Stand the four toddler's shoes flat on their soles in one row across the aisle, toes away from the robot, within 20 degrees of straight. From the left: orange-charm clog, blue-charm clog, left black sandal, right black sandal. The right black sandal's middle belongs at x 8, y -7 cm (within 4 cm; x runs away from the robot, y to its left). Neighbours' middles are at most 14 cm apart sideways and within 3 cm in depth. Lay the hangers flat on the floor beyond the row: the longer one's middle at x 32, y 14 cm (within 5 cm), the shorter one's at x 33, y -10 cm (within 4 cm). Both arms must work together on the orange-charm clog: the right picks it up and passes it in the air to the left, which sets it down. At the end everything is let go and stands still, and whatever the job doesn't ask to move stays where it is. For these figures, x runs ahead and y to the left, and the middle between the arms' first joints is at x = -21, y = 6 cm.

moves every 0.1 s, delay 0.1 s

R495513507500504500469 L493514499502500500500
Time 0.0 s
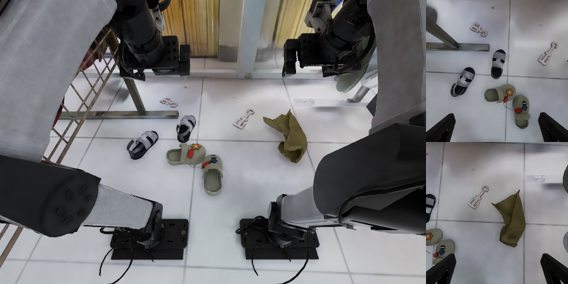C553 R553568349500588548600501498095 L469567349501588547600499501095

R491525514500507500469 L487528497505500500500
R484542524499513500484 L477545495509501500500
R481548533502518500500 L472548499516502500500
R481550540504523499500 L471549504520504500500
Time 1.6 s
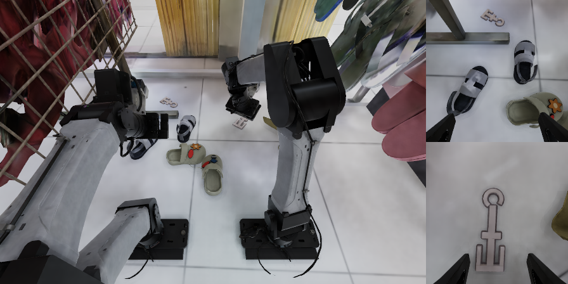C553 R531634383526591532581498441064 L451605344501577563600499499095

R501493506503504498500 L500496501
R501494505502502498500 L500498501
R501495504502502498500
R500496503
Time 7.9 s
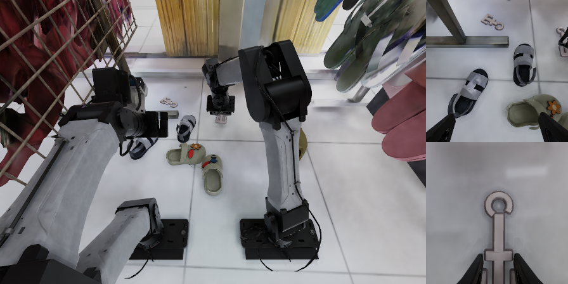C553 R506640391505594534600497492035 L451604345501576565600500499095

R449478533510465504490
R452478532511467505490
R457481531511471505490
R460484531511474505490
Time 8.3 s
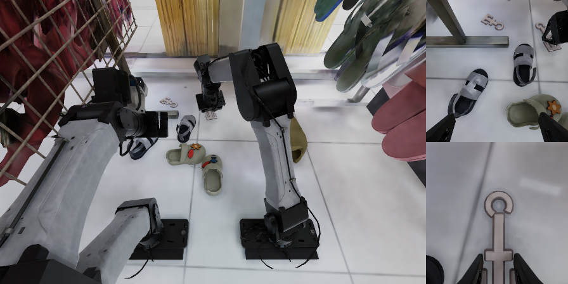C553 R493640396492594534597499525035 L451604345501576565600500499095

R466488530510480504490
R470492528510484504490
R476495524508489504490
R480497521507492504490
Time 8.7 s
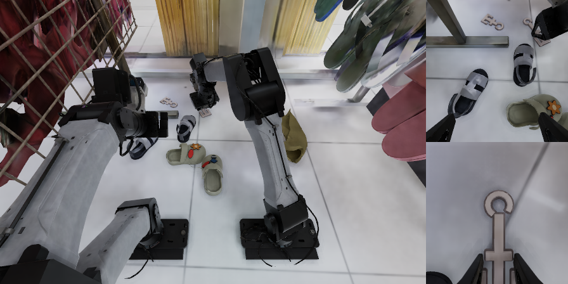C553 R486642402484592535591500542035 L451604345501576565600500499095

R484498518506494503490
R487499515506496503490
R490498511505497502490
R490498510505498502490
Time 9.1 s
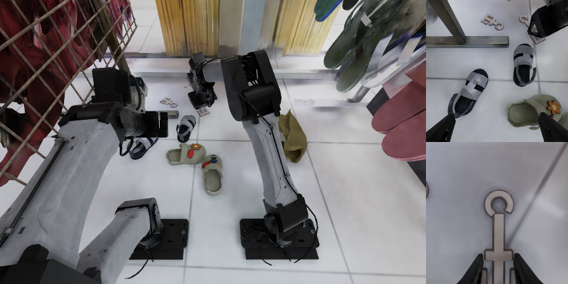C553 R484642405481592536589500546035 L451604345501576565600500499095

R490498510505498502490
R491498510505498502490
R491498510505498502490
R491498510505498502490
R491498510505499502490
R490498510505499503490
R491495510504499503540
R491492510504499502540
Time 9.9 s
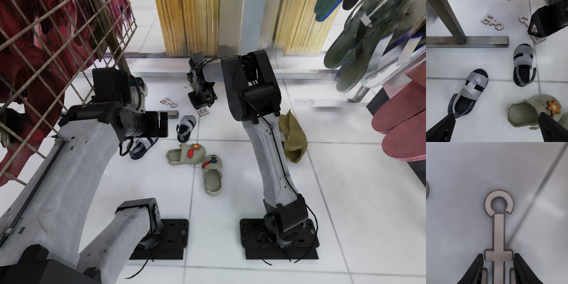C553 R484642405481591536589500546040 L451604345501576565600500499095

R491486508504499502536
R500500500500500500509
hold
hold
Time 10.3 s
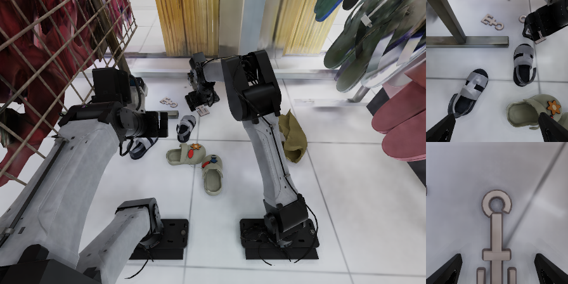C553 R484642405482592536589500546081 L451604345501576565600500499095

hold
R499486501
R499471501
R496449492499506500500
R491427487499511500500
R481425471497525500500
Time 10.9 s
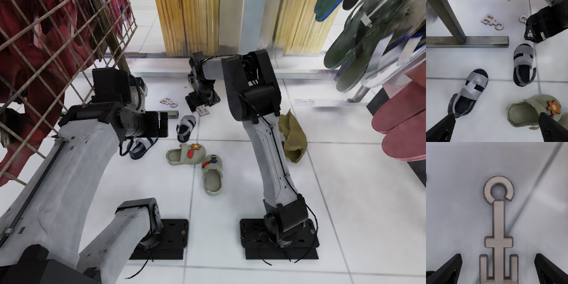C553 R485641401485595528590501544081 L451604345501576565600500499095

R475427456496537500500
R475444442493546499500
R478459438492552499500
R487474454495546499500
